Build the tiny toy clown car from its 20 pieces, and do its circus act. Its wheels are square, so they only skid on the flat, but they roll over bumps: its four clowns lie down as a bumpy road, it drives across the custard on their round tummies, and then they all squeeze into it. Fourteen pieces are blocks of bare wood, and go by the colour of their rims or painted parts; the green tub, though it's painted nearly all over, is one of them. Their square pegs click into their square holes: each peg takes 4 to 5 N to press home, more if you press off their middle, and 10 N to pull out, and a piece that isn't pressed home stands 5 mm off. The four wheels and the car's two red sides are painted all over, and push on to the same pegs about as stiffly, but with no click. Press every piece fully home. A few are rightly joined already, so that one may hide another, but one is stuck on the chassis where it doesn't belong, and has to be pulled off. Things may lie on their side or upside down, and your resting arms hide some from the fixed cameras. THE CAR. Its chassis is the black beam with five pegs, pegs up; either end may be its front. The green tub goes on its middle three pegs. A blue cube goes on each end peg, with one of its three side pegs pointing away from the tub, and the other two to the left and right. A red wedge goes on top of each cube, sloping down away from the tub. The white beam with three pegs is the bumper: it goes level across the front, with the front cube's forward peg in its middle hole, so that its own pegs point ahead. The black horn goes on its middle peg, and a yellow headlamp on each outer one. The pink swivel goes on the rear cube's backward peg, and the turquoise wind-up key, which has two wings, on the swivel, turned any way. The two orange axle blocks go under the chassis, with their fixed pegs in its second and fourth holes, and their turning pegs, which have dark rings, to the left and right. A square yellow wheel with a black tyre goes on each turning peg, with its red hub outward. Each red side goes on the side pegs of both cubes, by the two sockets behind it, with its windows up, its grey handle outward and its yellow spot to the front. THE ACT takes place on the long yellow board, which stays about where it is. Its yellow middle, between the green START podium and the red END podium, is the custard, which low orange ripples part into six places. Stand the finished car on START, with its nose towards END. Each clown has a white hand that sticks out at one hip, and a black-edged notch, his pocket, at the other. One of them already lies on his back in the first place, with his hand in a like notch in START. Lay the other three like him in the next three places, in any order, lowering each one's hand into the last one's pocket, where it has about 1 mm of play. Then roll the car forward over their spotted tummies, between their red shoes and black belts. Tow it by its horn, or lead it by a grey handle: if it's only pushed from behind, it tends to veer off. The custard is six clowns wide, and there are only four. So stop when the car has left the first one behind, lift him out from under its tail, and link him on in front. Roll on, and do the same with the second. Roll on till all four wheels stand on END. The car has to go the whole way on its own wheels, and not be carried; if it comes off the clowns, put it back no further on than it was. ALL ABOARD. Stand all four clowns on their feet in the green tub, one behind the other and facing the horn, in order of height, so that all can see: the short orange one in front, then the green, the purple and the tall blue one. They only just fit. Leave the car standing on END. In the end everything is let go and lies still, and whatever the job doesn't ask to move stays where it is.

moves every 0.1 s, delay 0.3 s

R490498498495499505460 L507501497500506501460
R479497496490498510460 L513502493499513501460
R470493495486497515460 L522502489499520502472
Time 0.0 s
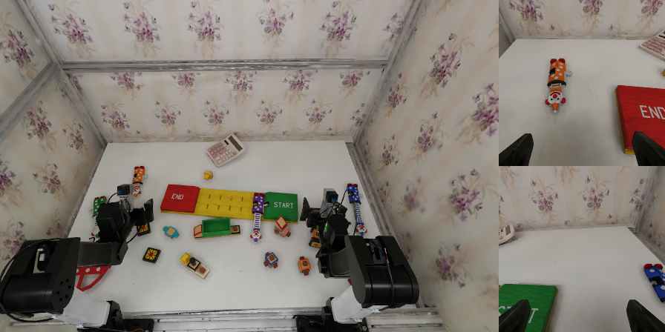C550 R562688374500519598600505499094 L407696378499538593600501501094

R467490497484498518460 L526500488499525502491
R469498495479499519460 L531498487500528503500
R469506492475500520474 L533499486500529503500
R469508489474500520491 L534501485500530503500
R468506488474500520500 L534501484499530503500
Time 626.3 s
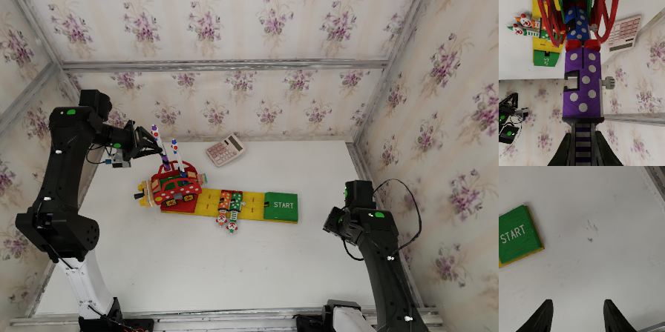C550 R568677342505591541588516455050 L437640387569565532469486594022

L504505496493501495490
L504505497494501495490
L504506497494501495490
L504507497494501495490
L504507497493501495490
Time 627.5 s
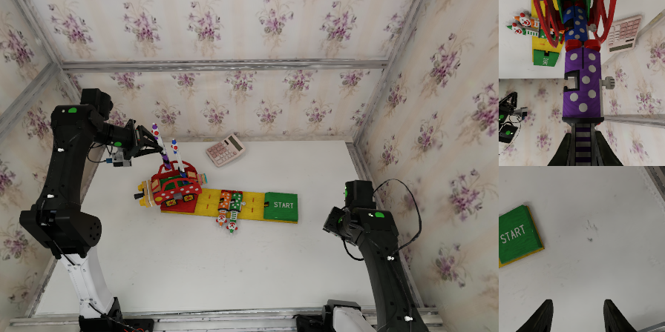C550 R568677342505591541588516455050 L437640388569565531469488594022

L503506498495501496490
L503507498495500496490
L503507498495500496490
L503506498495501496490
L503504499496501496490
L503503499496501496490
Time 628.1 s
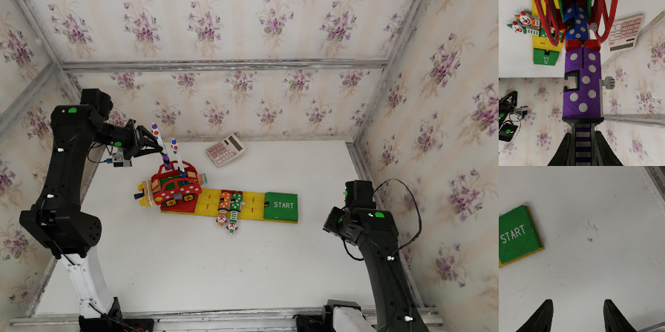C550 R568677342505591541588516455050 L437641388570565531469489594022

L503503499496500496490
L503503498496500496490
L503503498496500497490
L503503498496500497490
L503503498496500497490
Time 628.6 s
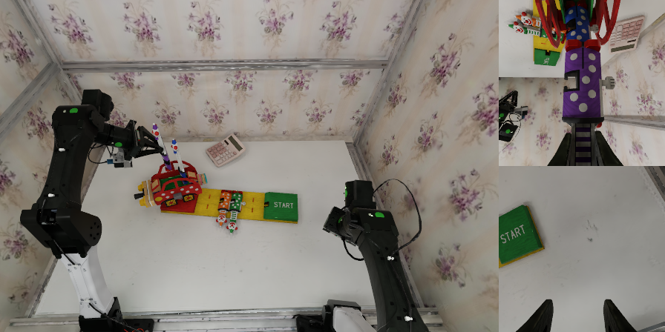C550 R568677342505591541588516455050 L437641388570565530469490594022

L503509499496500497490
L503515499495501497490
L505521500495501497490
L506520500496501497490
L506519500498501497490
L506514500499501498490
L506510500
L506507500
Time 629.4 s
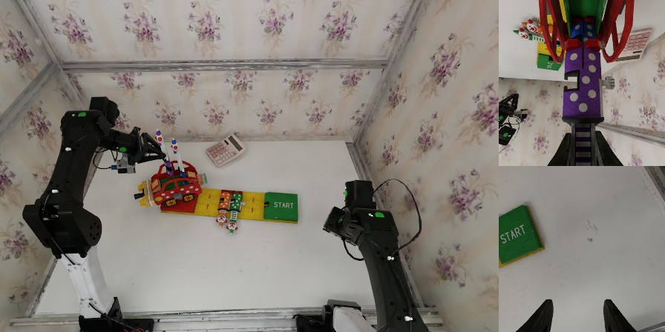C550 R568677342505591541588516455050 L438650388570567525468497595022

L506505499501501498490
L506502499
L507500499
L507503498
L507503498
